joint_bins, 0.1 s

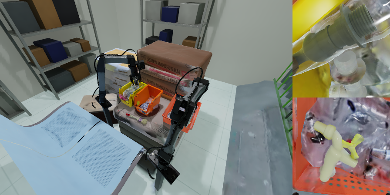R joints 11 110 113 -92 -10 -107, 345 -305 189, -2 17 -98, 89 46 6, 81. L joints -31 100 94 -77 -1 91, 298 226 166, 11 -4 -99, -84 52 -12, 58. Camera -290 -566 841, 50 56 -66, 74 -67 0

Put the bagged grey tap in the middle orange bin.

128 128 128 128 128 128 224 128 128 129 128 128 128 156
